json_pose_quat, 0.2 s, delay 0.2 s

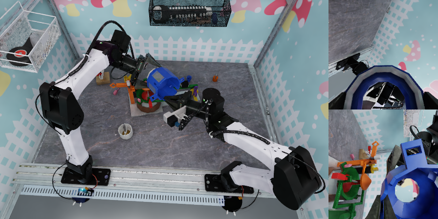R 250 -28 251, 43 89 -13, 22 4 98, 5. L 333 24 285, -10 -91 -40, 46 -40 79, 91. Camera -198 -32 845, 56 2 -83, 5 -100 1
{"right": {"position": [0.250, -0.028, 0.251], "rotation": [0.090, 0.235, 0.715, 0.653], "gripper": 0.005}, "left": {"position": [0.333, 0.024, 0.285], "rotation": [0.521, 0.818, 0.173, -0.172], "gripper": 0.091}}

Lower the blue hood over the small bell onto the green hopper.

{"right": {"gripper": 0.000}, "left": {"position": [0.335, 0.025, 0.284], "rotation": [0.521, 0.819, 0.173, -0.168], "gripper": 0.051}}
